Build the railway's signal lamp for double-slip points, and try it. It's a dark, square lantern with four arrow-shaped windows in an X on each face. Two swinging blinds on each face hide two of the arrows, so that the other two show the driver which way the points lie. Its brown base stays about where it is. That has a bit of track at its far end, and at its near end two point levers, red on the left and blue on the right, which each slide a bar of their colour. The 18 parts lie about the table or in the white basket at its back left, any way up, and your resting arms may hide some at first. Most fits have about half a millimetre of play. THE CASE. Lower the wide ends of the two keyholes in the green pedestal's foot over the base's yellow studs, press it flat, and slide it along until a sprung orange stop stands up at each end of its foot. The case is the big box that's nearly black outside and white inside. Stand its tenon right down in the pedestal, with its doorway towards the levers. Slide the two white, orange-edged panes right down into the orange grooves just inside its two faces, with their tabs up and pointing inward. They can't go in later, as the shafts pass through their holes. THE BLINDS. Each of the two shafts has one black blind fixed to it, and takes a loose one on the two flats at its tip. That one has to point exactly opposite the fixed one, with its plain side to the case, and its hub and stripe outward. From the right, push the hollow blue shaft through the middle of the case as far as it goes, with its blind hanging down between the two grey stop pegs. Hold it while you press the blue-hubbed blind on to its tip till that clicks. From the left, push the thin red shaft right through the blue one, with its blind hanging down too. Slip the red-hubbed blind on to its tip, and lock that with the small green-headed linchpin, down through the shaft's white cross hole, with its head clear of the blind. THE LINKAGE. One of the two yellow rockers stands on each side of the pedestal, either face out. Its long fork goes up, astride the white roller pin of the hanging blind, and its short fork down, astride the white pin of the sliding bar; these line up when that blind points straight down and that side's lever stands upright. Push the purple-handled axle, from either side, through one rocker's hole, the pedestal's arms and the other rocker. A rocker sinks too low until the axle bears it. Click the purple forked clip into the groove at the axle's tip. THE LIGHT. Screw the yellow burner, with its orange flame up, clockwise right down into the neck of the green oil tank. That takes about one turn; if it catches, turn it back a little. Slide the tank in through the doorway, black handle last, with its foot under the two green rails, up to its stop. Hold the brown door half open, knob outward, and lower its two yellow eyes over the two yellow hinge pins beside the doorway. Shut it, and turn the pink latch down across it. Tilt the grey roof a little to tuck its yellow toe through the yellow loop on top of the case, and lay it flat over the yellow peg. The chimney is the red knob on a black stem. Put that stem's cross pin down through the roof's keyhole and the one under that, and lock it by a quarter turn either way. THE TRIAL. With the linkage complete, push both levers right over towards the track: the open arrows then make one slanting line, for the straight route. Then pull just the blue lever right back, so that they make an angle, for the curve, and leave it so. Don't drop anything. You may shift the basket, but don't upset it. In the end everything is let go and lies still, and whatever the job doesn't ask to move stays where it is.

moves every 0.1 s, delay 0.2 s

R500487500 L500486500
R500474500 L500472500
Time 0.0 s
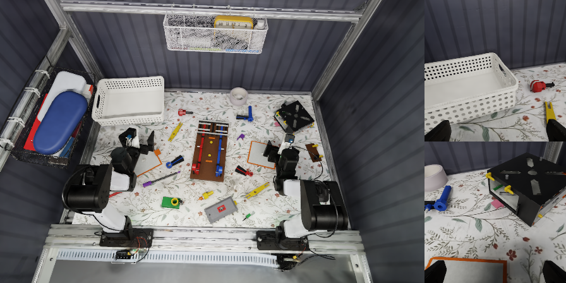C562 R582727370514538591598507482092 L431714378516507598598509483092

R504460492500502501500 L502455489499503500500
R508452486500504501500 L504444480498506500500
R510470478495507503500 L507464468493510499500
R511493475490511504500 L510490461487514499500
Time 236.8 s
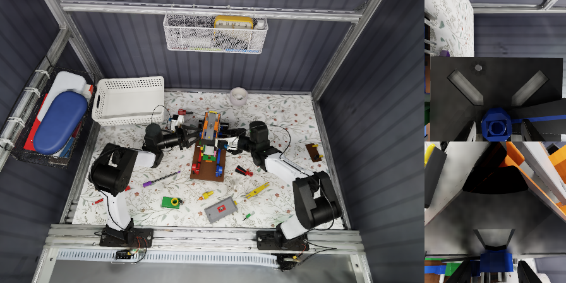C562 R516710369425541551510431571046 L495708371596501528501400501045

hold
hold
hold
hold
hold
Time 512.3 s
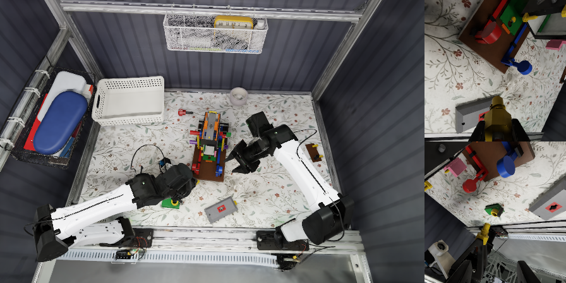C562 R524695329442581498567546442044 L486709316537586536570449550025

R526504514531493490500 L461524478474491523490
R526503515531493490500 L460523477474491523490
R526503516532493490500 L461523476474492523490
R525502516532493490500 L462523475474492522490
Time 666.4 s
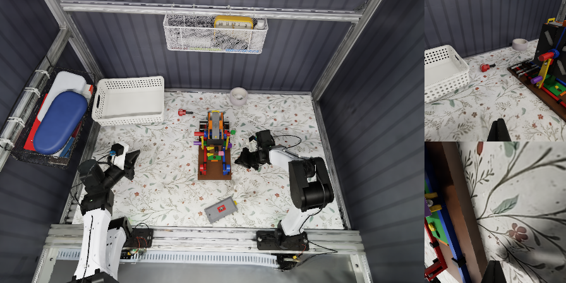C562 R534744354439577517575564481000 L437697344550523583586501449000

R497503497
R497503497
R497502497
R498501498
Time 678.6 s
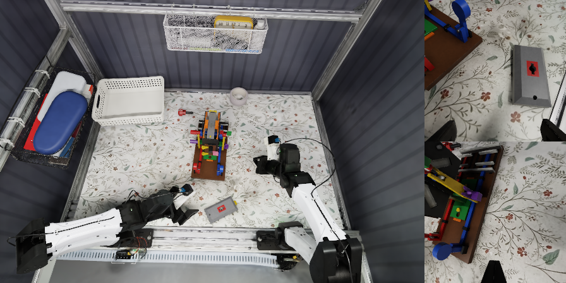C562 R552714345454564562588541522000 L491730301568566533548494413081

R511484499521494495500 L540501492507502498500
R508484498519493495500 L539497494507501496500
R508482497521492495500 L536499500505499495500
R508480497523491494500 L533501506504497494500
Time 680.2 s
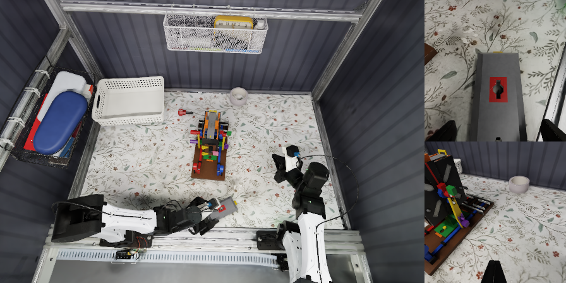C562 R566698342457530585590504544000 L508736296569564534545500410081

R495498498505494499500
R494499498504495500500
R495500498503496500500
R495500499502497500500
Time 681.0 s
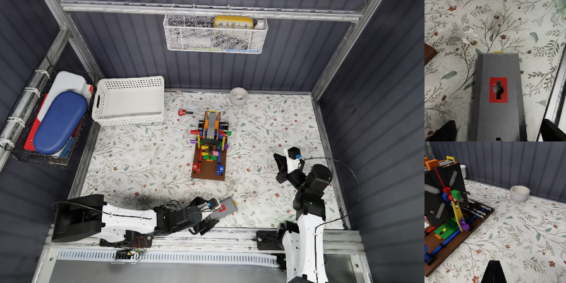C562 R565698341453526585588501548000 L508735296569564534545500410081

hold
hold
hold
hold
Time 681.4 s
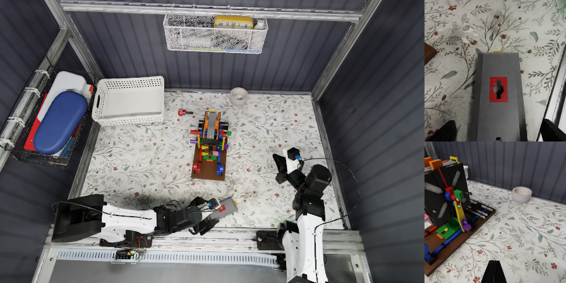C562 R565697341452525584587500549000 L508736296568565534545500410081

L507506504
L513511508
L514510508
L515505508501500497500
L515500509501500495500
L515500510502500495500
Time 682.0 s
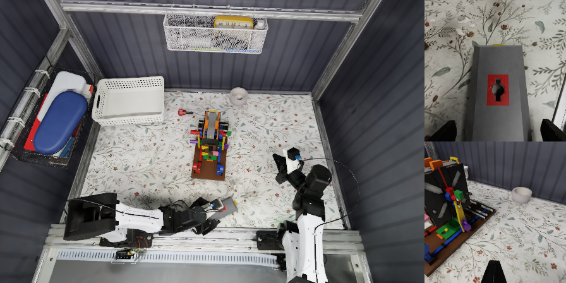C562 R565697341452525584587500549000 L510741297565568534545501411081

L511499508501500496500
L510498507501500496500
L510497506501500496500
L510500507501500497500
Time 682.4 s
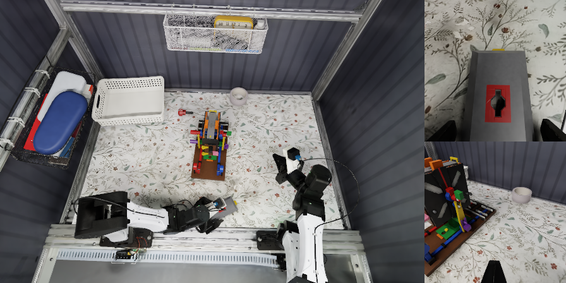C562 R565697341452525584587500549000 L513743298566567534545501411081

L509502507
L509502507
L507499506501501497500
L505497505501501497500
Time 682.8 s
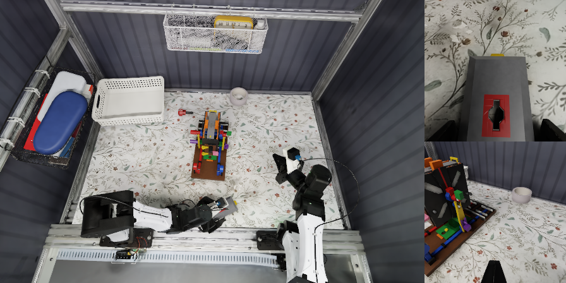C562 R565697341452525584587500549000 L516744299566567534546501411081

L503496504501501497500
L503496504
L502497504
L501498504
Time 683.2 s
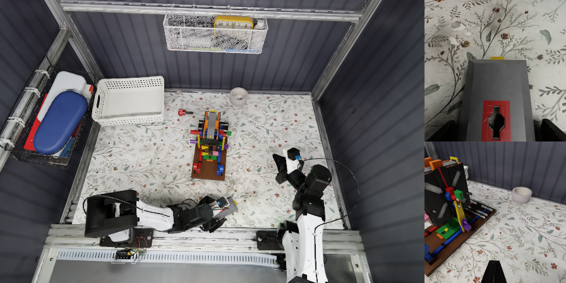C562 R565697341452525584587500549000 L517744299567566534545500411081

L501498503
hold
hold
L499502499
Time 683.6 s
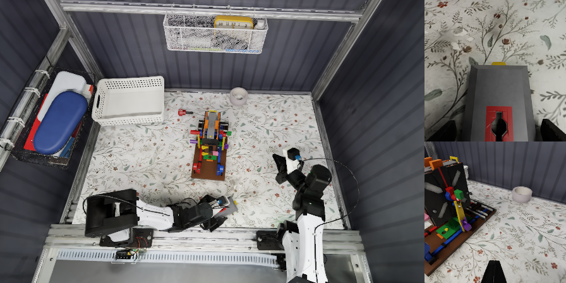C562 R565697341452525584587501549000 L517743301569564534545500411081

L498502500
L498503500
L498502500
L498502499
L498502499
L498502499
L498502499
L498501499
hold
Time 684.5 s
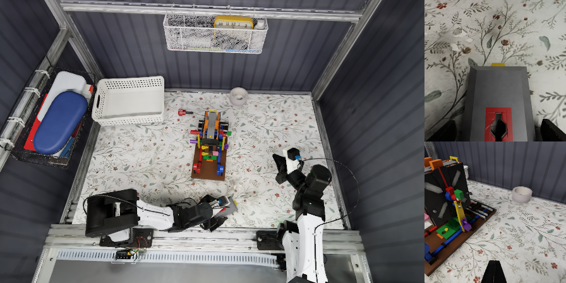C562 R565697341452525584587501549000 L517744301569564534545500411081

hold
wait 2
L500500500500500500482
L500500500500500500482
L500500500500500500460
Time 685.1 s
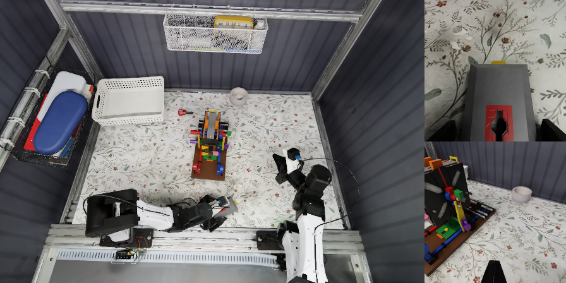C562 R565697341453525584587501549000 L517744300568565534545500410069

L500500500500500500460
L501499500500500500460
L500500500500500500460
L500500500500500500460
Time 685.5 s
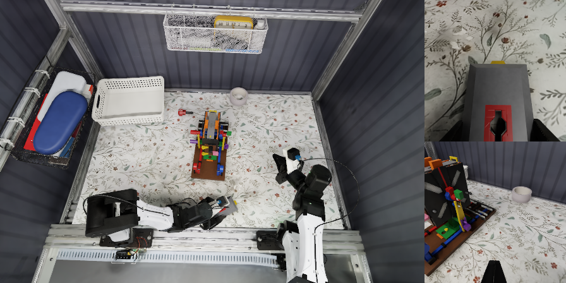C562 R565697341453525584587501549000 L517744300568565534545500410064

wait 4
L500486501
L500473503
L498455511499495501490
L501439520499489500490
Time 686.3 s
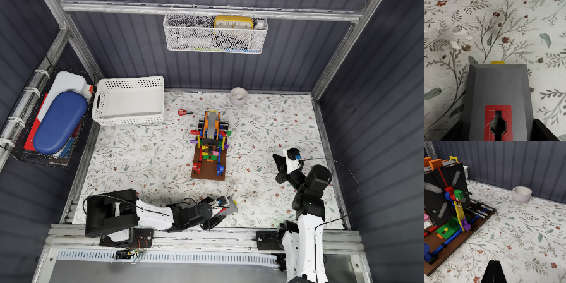C562 R565697341453525584587501549000 L516741300567566534545500410064

L499433529498483500490
L492437532497478503490
L484444534496476506490
L481446534495475507490
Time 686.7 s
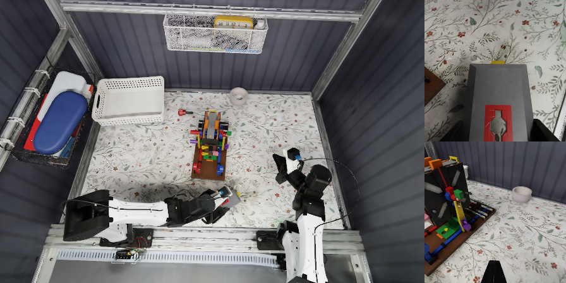C562 R565697341453525584587501549000 L519720307565564541556497417064

L479445535496474507490
L478443535496473506490
L478445537497473506490
L477452539496473507490
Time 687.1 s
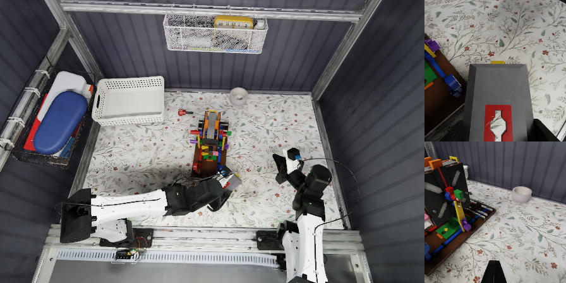C562 R565697341453525584587501549000 L518702316555567551571495430064

L474459544496473508490
L473461547497474508490
L473470546498476507490
L474477543498479506490
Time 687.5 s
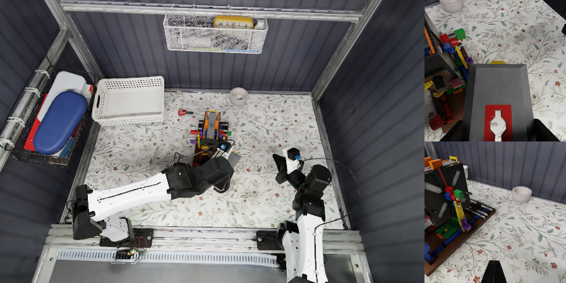C562 R565697341453525584587501549000 L516685330540569560586495449064

L476484539498481506490
L478489540499482505490
L480492542500482505490
L479495543500483504490
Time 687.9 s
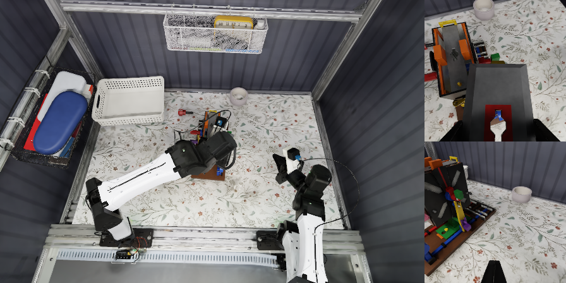C562 R565697341453525584587501549000 L513678344526572565594496466064

L481496541501484504490
L482497535501486503490
L485497528501488503490
L487497522501490503490
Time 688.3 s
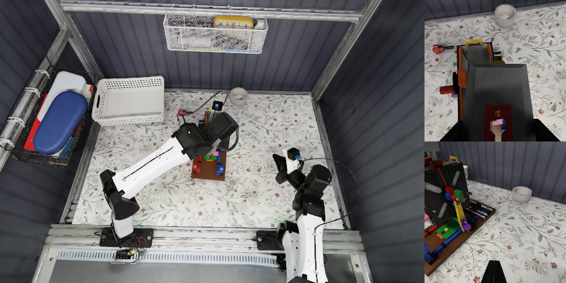C562 R565697341453525584587501549000 L509678358514573567598498482064

L488497518502491503490
L489500513502493502490
L489502511502494502490
L490503510502495502490
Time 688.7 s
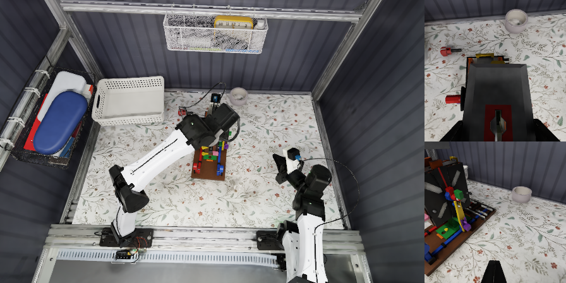C562 R565697341453525584587501549000 L508679363510573567599499487064

L491506511502496502490
L493507511502496502490
L494505511503496501490
L495500510503497500490
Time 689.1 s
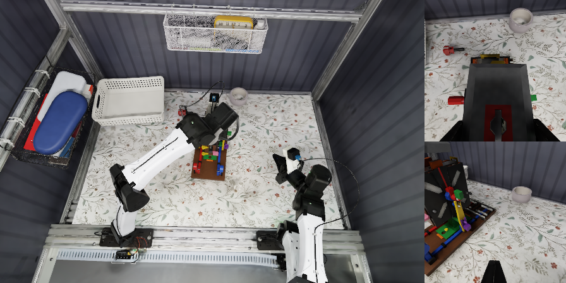C562 R565697341453525584587501549000 L507681364508574567599500488064

L495499508503497501490
L495496507503497501490
L495495506503497501490
L495495506503497501490
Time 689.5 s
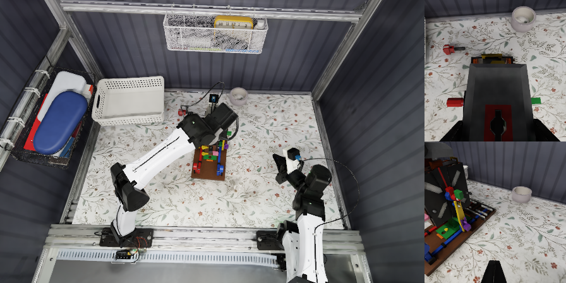C562 R565697341453525584587501549000 L507682365507574567599500489064

L495496506503497501490
L496496506503498500490
L497496505
L499497503
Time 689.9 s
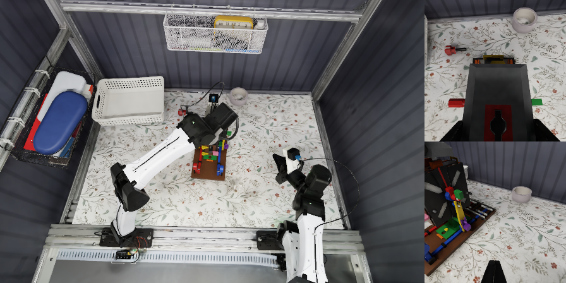C562 R565697341453525584587501549000 L506682366506573568600501491064

hold
hold
hold
hold
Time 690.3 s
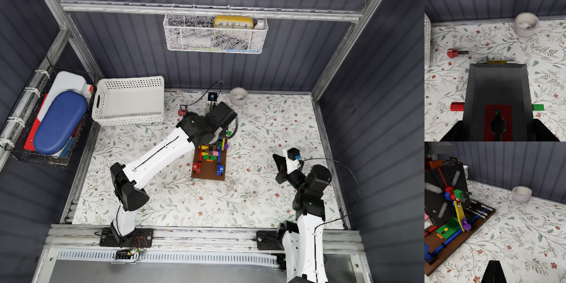C562 R565697341453525584587501549000 L506681367506572569600500491064

L500503498
L499505498
L499507497
L498504496500500498490
L498500497
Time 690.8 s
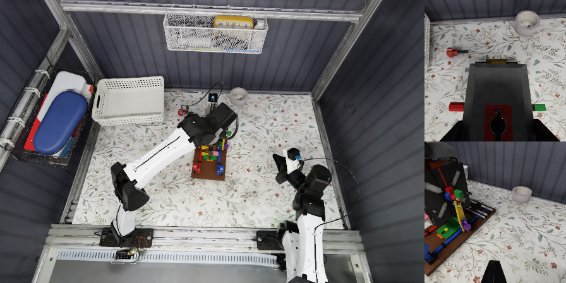C562 R565697341453525584587501549000 L506685367504572569600502492064

L499502495
L499505496
L499507496
L499510495
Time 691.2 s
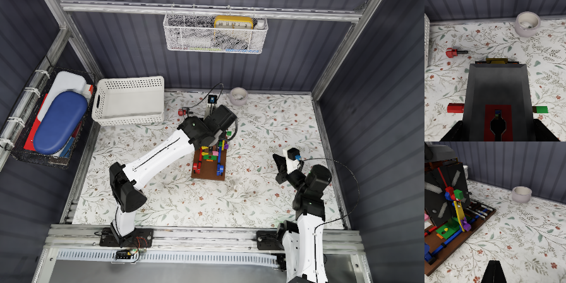C562 R565697341453525584587501549000 L506685367506570571600500492064

L499512494496501500490
L499513494496501501490
L500500500500500500490
hold
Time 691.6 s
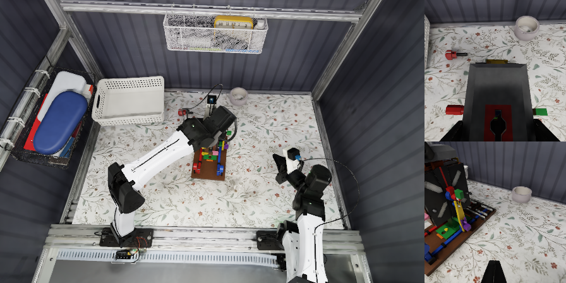C562 R565697341453525584587501549000 L506685368506569572600499493064

hold
hold
hold
hold
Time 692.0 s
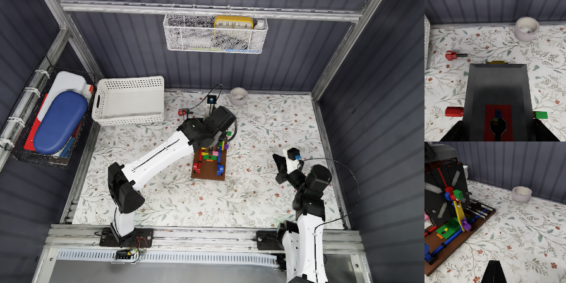C562 R565697341453525584587501549000 L506685368506569572600499493064

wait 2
L501499497
L502498495
L502496493
L503495492
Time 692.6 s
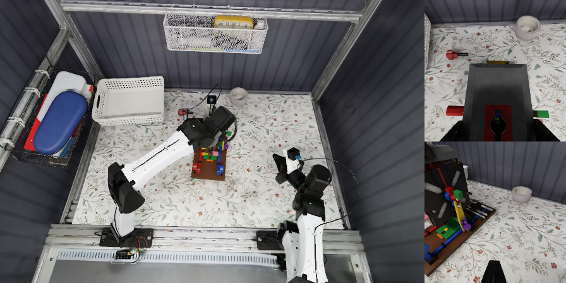C562 R565697341453525584587501549000 L506685368505569572600500493064

L500493495499501499490
L499491497498501499490
L498489498497502499490
L499491498496503500490
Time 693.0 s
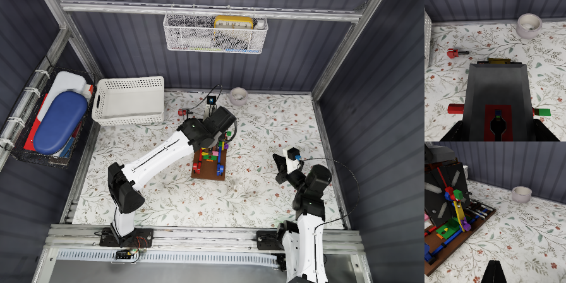C562 R565697341453525584587501549000 L505684367505570571600500493064

L501499498496502501490
L501506499496502502490
L501509499496502502490
L502508499497502501490
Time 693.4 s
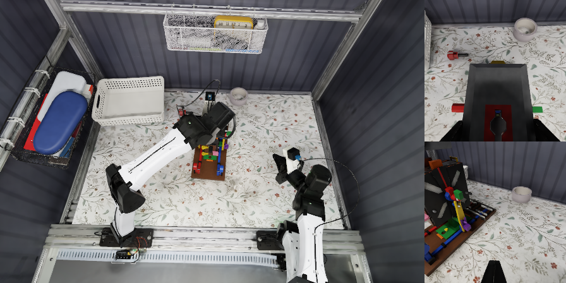C562 R565697341453525584587501549000 L505680367507571571600498492064

L502506500
L502504500
L502504500
L501503500
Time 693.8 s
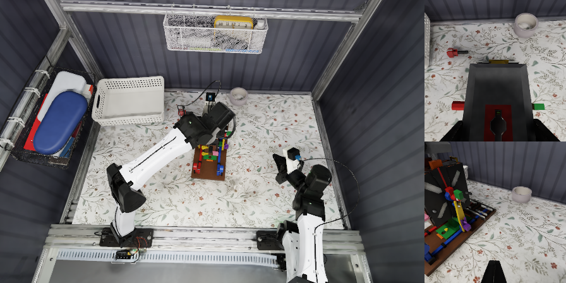C562 R565697341453525584587501549000 L505681366507572569600499491064

hold
hold
L501502500
L502504499
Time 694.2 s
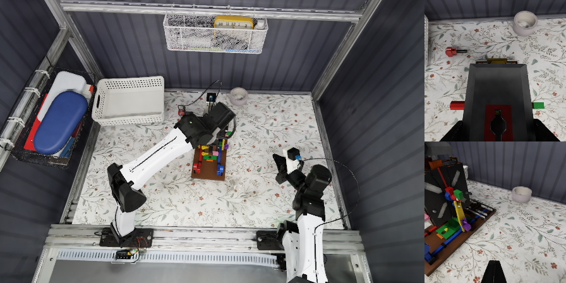C562 R565697341453525584587501549000 L505682366507573568600499490064

L502506499
L502506499
L502505500
L502504500
L502504500
L502502500
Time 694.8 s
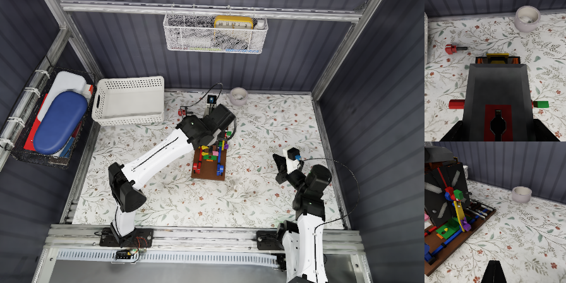C562 R565697341453525584587501549000 L505686366506574567600501490064

L501500499
L500501497
L499502497
L498502498500500500490
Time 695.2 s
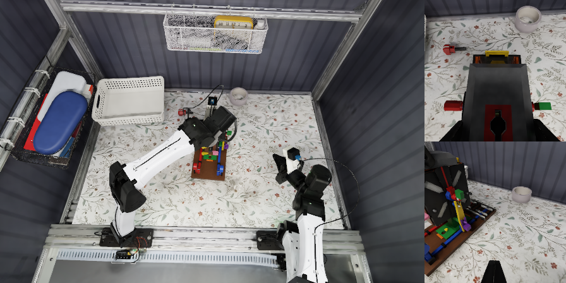C562 R565697341453525584587501549000 L506688367506572569600500491064

L498502497
L498502497
L498502497
L498502497
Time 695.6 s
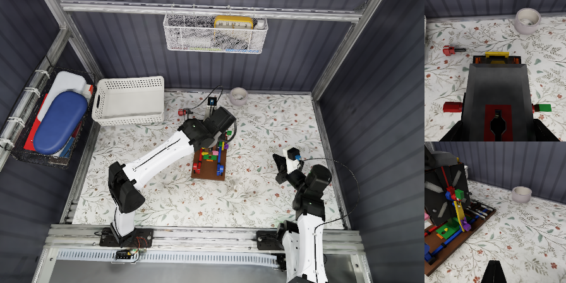C562 R565697341453525584587501549000 L506688367506572570600500491064

L498502496
L498502496
L498501496
L498501496
L498501496
L498501496
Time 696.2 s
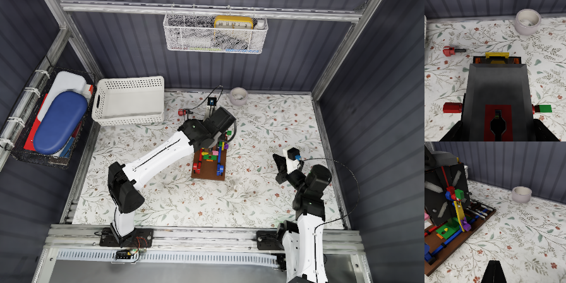C562 R565697341453525584587501549000 L506688368506571570600500492064

L499501496
L499501497
L499501497
L499501498
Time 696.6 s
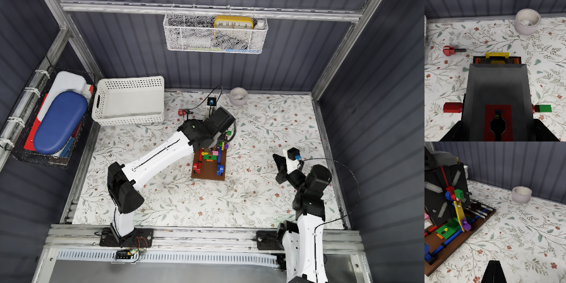C562 R565697341453525584587501549000 L506688367507571570600499491064

L498501498
L499501498
L499501498
L499501499
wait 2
L500501500
L500501502
L500501503
L500501504
L501502506
L501502508
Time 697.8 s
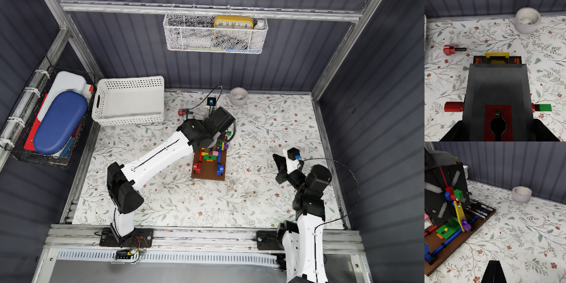C562 R565697341453525584587501549000 L505688367506572569600500491064

L501502510
L502502512
L503503514
L503503516
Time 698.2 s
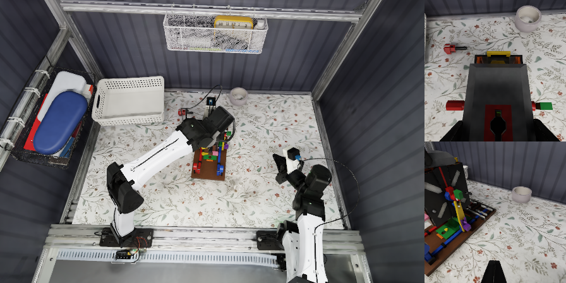C562 R565697341453525584587500549000 L505687367507573568600500490064

L503503518
L503502518
L502502517
L502502515503499499490
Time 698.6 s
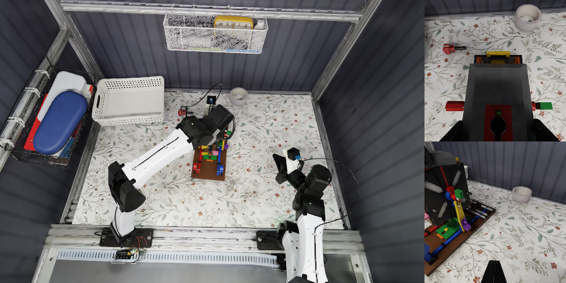C562 R565697341453525584587500549000 L505687368507574567599500490064

L502502514503498499490
L502503514503498499490
L502502514503498499490
L502502514503498499490
L502502513503498499490
L502502510
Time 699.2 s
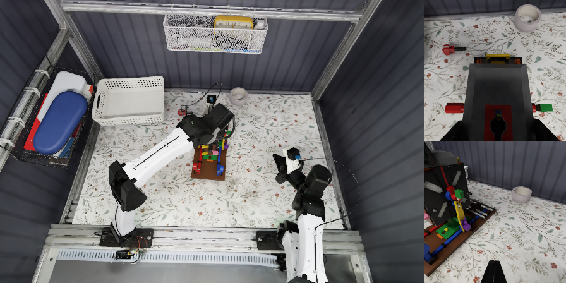C562 R565697341453525584587500549000 L505688370507573568600499490064

L502501506
L501500502
hold
hold
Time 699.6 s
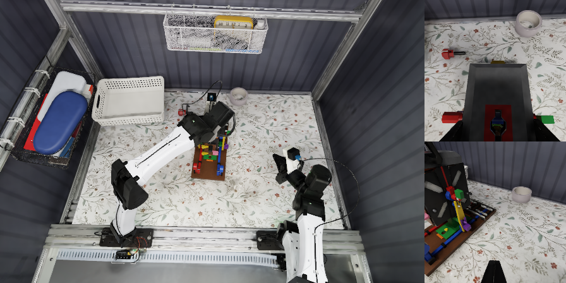C562 R565697341453525584587500549000 L506688372507572569600499491064

L501500498502500500490
L502501497504501500490
L502502496505501500490
L502501495506501500490
L501501495505501499490
L501501495504501499490
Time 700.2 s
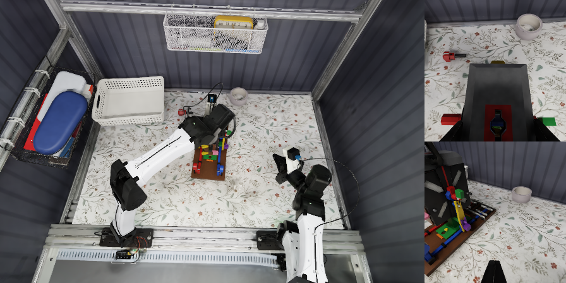C562 R565697341453525584587500549000 L506689372506569572600500492064

L502501496504501499490
L502502495504501499490
L501506495502501499490
L501508495500501500490
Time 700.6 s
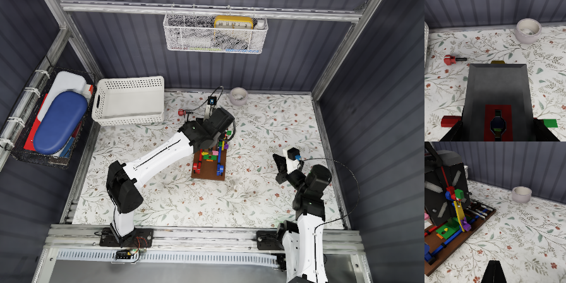C562 R565697341453525584587500549000 L506689371506565576600501491064

L501508497
L501511496497501501490
L501514495496501501490
L501514495497501501490
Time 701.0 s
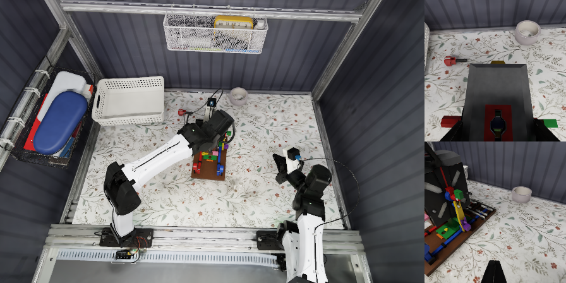C562 R565697341453525584587500549000 L506689371506565576600501491064

L501514495497501502490
L501514495496502502490
L500500500500500500490
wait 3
L500501500500500500515
L500501500500500500515
L500501500500500500514
hold
hold
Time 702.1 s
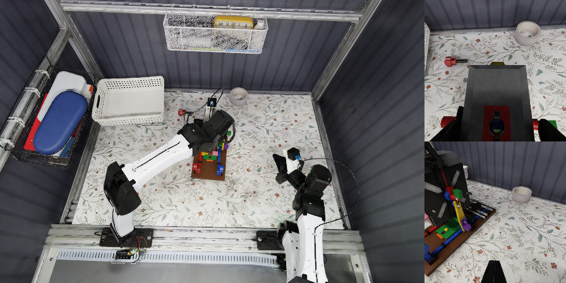C562 R565697341453525584587500549000 L506689371506564576600501492077

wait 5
L500488495
L500475491
L492459491499502501500
L485444493501503501500
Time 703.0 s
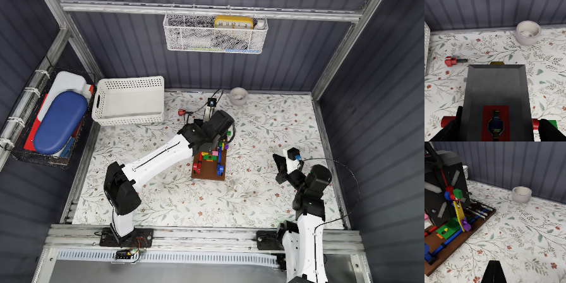C562 R565697341453525584587500549000 L505689370505566575600503491077

L474452503501508504500
L466468512500514509500
L469481511499513509500
L471482513501517509500
